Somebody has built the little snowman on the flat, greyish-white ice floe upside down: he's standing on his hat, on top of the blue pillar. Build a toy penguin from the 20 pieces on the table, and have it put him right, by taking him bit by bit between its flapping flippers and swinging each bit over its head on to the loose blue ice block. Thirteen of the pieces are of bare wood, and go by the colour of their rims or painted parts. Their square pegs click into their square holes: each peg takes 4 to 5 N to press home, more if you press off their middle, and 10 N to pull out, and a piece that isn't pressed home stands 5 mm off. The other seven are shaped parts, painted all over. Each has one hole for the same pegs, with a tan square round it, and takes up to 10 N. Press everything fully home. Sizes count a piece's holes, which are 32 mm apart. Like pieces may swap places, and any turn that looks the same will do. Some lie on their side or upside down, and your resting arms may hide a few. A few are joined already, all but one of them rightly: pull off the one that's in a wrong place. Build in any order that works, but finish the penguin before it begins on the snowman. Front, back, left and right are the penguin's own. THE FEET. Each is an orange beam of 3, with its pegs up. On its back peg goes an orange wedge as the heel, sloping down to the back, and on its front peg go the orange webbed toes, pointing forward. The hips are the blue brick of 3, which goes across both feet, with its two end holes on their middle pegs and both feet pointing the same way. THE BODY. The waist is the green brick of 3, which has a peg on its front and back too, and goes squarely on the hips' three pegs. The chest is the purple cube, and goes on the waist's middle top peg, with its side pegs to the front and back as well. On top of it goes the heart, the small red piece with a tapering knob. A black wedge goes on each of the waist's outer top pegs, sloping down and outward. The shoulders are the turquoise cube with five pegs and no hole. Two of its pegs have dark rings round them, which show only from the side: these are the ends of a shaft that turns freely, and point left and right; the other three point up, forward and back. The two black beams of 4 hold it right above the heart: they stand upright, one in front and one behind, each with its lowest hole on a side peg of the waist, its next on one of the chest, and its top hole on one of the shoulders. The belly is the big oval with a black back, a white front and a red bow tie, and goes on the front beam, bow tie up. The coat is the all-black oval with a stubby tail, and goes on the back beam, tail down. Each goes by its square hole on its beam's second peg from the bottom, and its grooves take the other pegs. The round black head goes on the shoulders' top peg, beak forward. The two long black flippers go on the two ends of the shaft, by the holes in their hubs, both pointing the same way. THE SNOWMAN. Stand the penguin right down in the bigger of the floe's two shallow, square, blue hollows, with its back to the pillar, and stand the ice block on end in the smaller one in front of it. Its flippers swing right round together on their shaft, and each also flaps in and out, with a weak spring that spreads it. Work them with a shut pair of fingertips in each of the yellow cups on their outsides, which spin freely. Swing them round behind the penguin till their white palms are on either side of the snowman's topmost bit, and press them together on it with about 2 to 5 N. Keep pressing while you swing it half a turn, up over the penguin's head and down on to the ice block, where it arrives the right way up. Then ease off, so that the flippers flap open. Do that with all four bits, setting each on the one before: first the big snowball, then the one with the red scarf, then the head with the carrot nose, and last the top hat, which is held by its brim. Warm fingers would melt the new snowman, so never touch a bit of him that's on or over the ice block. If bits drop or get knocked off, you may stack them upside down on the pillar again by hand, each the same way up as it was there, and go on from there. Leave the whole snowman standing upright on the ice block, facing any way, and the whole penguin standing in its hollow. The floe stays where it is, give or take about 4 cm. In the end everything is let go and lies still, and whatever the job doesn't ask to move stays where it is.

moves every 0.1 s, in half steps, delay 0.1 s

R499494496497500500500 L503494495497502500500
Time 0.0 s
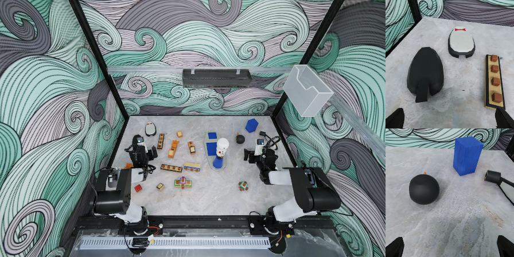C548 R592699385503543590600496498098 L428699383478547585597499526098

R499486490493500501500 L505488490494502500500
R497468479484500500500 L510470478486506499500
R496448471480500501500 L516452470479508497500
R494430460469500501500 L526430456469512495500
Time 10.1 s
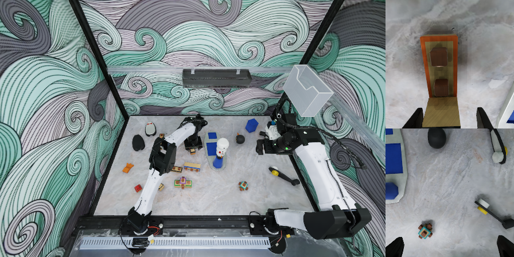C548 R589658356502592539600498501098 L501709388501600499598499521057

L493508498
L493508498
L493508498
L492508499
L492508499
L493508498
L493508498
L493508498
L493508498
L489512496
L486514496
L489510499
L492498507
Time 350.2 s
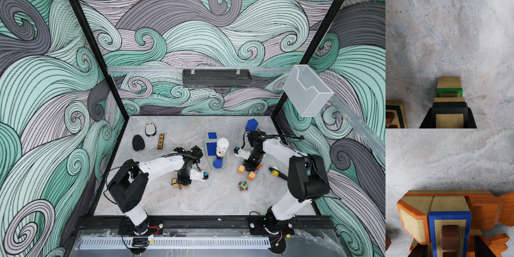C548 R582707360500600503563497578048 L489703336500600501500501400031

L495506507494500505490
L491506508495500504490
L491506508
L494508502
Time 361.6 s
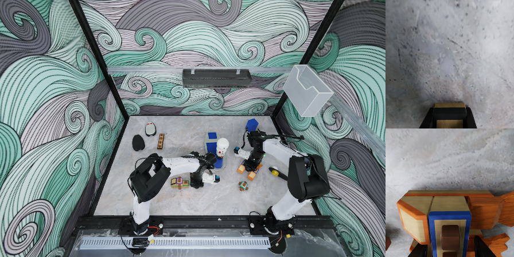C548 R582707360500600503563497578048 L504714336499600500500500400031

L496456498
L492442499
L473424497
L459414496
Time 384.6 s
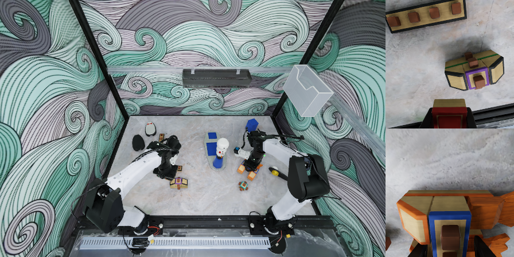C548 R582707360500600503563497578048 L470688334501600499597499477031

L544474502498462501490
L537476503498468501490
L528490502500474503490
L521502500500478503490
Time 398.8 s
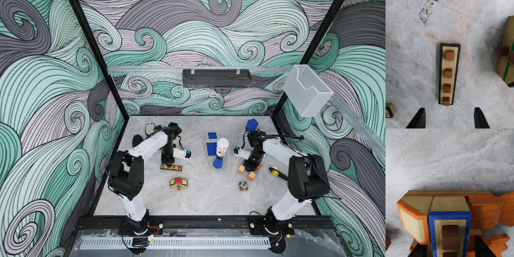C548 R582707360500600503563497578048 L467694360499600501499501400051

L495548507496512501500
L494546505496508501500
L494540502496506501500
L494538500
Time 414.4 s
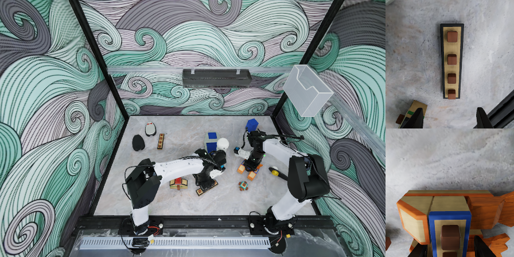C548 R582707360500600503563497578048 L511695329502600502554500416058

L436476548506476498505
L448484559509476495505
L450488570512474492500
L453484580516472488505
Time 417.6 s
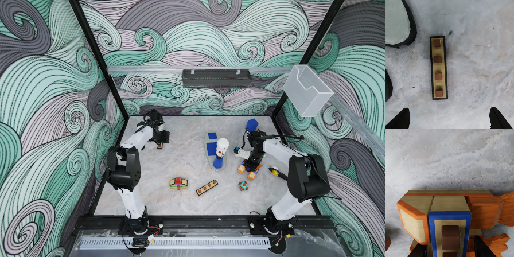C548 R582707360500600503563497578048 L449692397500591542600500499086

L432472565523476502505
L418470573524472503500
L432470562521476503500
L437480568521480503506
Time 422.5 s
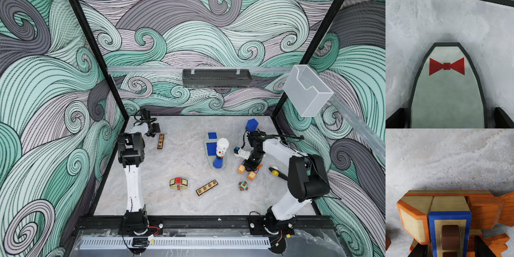C548 R582707360500600503563497578048 L424715433487583554597499525095

L494500505
L494500505
L494500505
L494500505
L494500505
L494500505
L494500505
L494500505
L494500505
L495500504
L497500503
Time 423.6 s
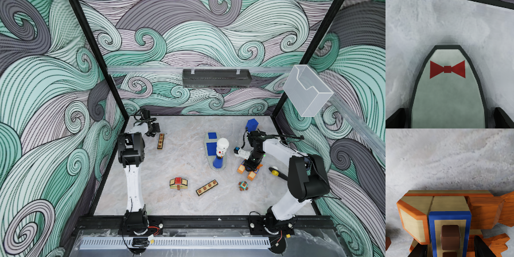C548 R582707360500600503563497578048 L424715434487583554597499526095

hold
hold
R500490500 L500500500498500501460
R502478499 L500500500498500501460
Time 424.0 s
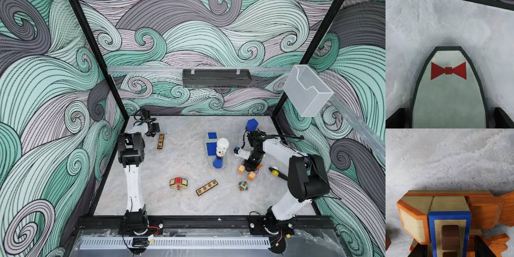C548 R582707360500600503563497578048 L424715434487583555597499526087

R502458499 L499490498498500501460
R500438500 L500478497498500501460
R496424498504498505505 L505460493498502501460
R493422492504496507505 L509446492
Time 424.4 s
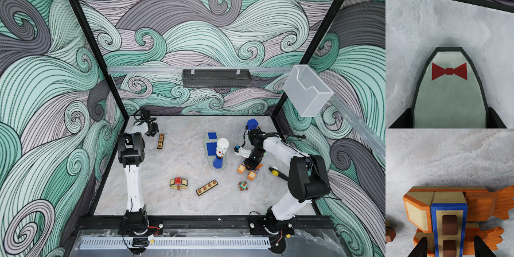C548 R582702360500600503563497578049 L423714434486583555597499526078

R484418479504492517519 L527438482500508500490
R472414471505488527516 L543426476501512502490
R475430474503490524508 L540424479504512502490
R473446475505488527510 L560422469506518500490
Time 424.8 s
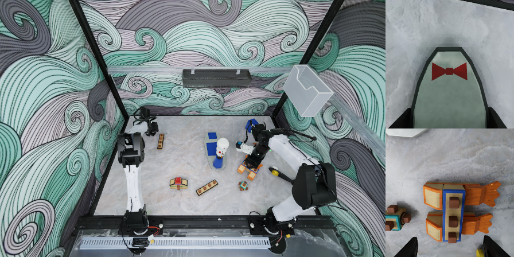C548 R580692359495600506561498579068 L424713433487584553597500525078

R469464477506486529510 L574430460503522500490
R466470473509484532505 L587438451502524499490
R464478470510484533506 L593436451504526499490
R462488472513482534506 L592436447504528499490
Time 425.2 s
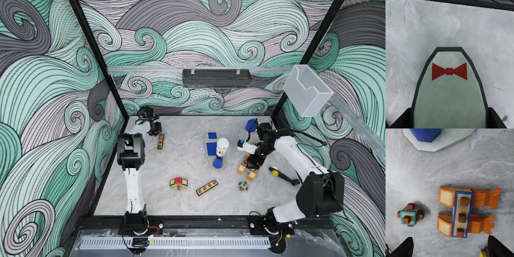C548 R576685356481598510556503583079 L433706428490584553599501517078

R461494476513482534500 L589436447506528498490
R467496489512486526500 L564444463506520498490
R466492495515486527507 L564448461506520498490
R466492495518486530507 L569452454506522498490
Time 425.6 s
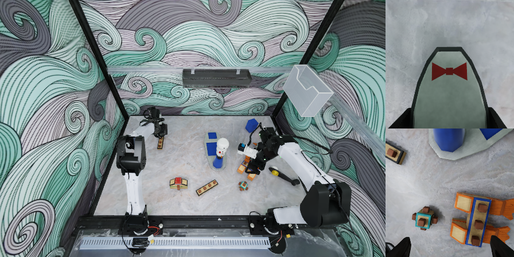C548 R573685351469594511550507586085 L444701421496584554600501505078

R464492489519484534500 L581454441506526498490
R471490494516488528500 L568452457507522496490
R468490496518486527506 L568450460509522495490
R466492495519486528506 L567454455507522496490
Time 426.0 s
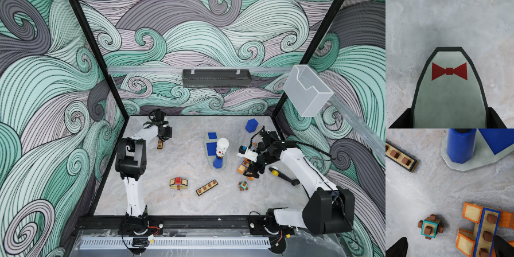C548 R570686348459590513545508589089 L453699414501585553600501496078

R463494487520484533500 L577460439506524498490
R471490494516486528500 L564460452507522496490
R468498496519486528500 L565460449507522496490
R466508495521486530500 L565462447507524496490
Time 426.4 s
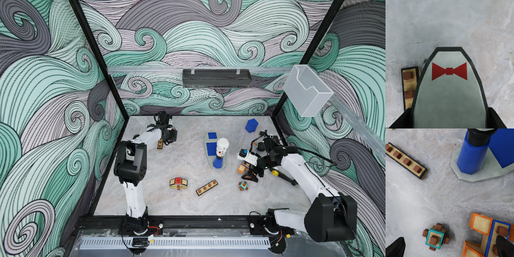C548 R566687346447583516539507592095 L463697407507585553599501486078

R463520487522484531500 L570464434507526496490
R470508496519486526500 L559464449507522496490
R473506505521488524500 L560462448508522493490
R474512507522488523500 L559464443506522495490
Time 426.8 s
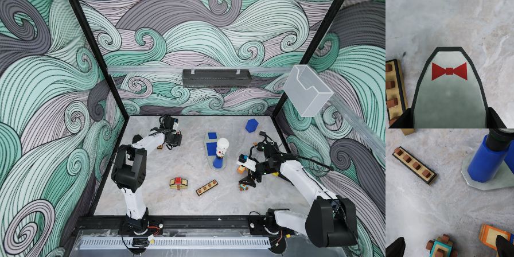C548 R562692343438577516533507594095 L471695399512585552597501476078

R475526498521488524500 L568468428505526496490
R477514501520490520500 L557470443505522496490
R481502509519492518500 L555472439505522496490
R484494512519494516500 L555476432505522496490
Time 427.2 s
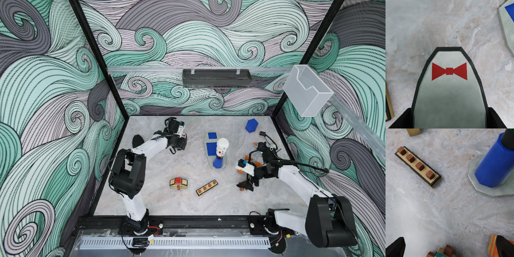C548 R560697341432571517529505596095 L479693391518584551594501466078

R485498507516494515500 L558476418505526496490
R487500503512494514500 L551472437505522496490
R490494506509496511500 L548472440506522495490
R491490505508496509500 L549476434503522495490
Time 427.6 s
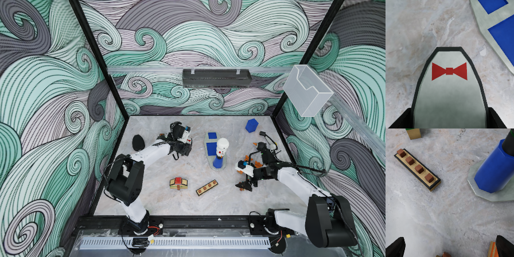C548 R559698341429568519527502596095 L487692382523584549590501457078

R493492504507498508500 L553480417502526496490
R493492501505498509500 L546478434503522495490
R493492501504498507500 L542480429502522496490
R494492500504498507500 L541484422502522496490
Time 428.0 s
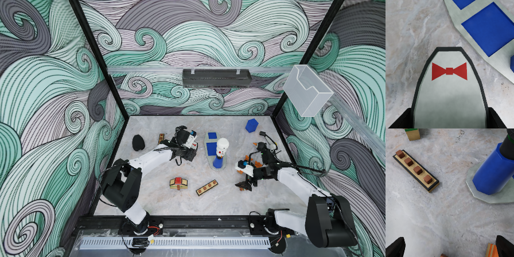C548 R559698342429567520527500596095 L494691373528583547585501448078

R494492500504498507500 L545486411500526497490
R494492500504498507500 L538486428500522497490
R494492500504498507500 L532488430500520497490
R494492500504498507500 L533496422500522497490
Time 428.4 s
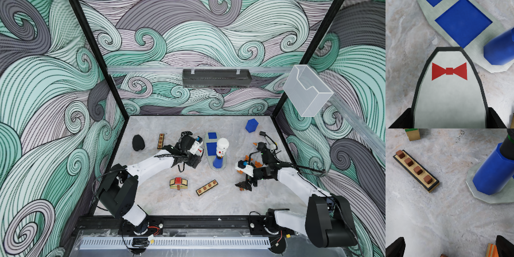C548 R559698342429567520527500596095 L500690364534583544579501439078

R494494500502498506500 L538500406499526498490
R496494501 L531494426500522497490
R498496501 L528494431502520496490
L525502425500520497490
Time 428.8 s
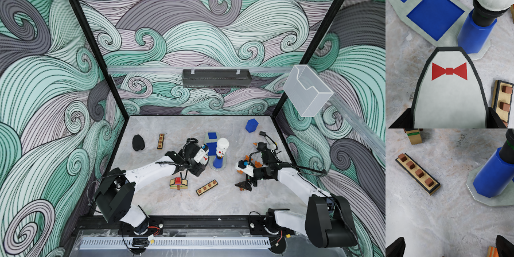C548 R558698342427565520526500596095 L506691353538583540571501430078

L532506412500524497490
L528498431502520496490
L524500439502518493490
L523500441503518492490
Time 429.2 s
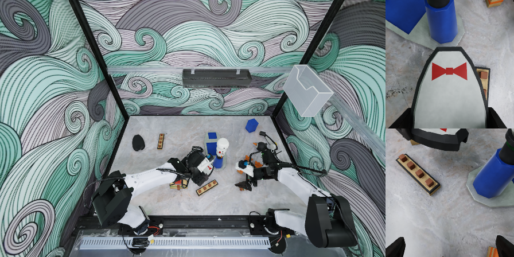C548 R558697342427565520526500597095 L510694342541585534562501422078

L522504436502518493490
L523500441502516493490
L516502460503512492490
L511506470503508492490
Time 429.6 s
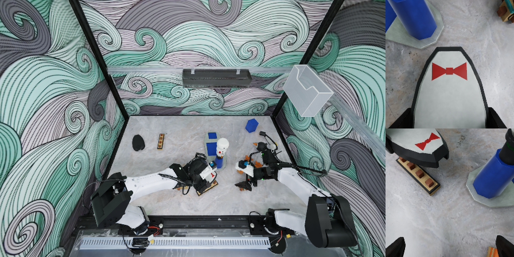C548 R558697342427565520526500597095 L514696334544585530555501417078

L507508475502506493490
L509506477502504493490
L508502482502504493490
L505506485502502493490
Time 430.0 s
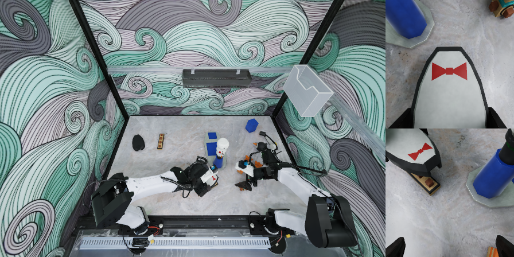C548 R558697342427565520526500597095 L515699332546584529552501415078

L502510487
L501516489
L501514489
L501510489
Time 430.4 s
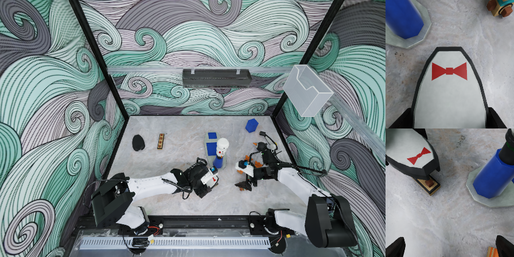C548 R558697342427565520526500597095 L515700331547583529552501414078

L499504490
L499502490
L498502489
L498504489
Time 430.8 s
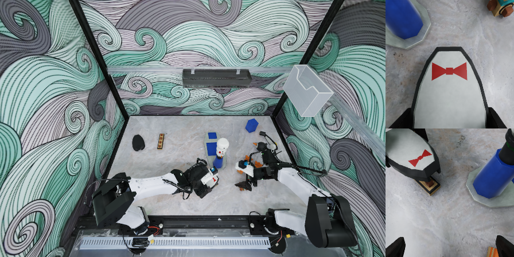C548 R558697342427565520526500597095 L515701331548583530552501414078

L498504489
L497504487
L497504487
L495504488
L495504488
L495504488
L497504487
L495504488
L496500490
L499496493
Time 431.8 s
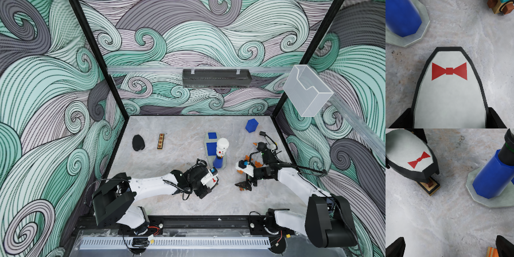C548 R558697342427565520526500597095 L515702331548583529552501414078

L499496493
L499496493
L499496493
L499496493
L499496493
L500496494
L502492496
L503492497
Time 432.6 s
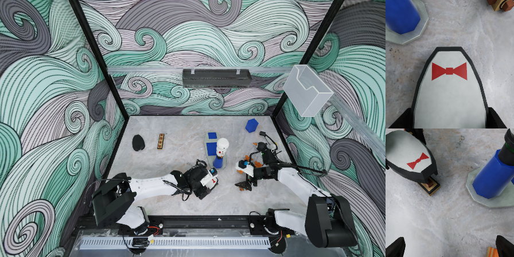C548 R558697342427565520526500597095 L515703330547583529552500415078

L502492499
L502494499
L502494499
L503498500
L506504500499502498490
L506510500
L504516499
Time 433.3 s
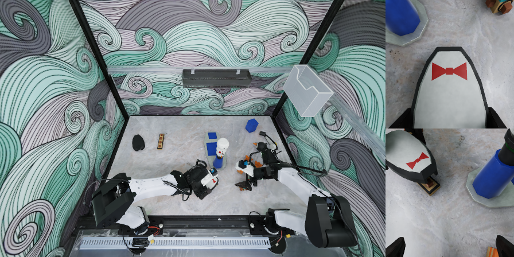C548 R558697342427565520526500597095 L515702330548583529552500415078

L503520500
L502522499
L502516499
L502512499
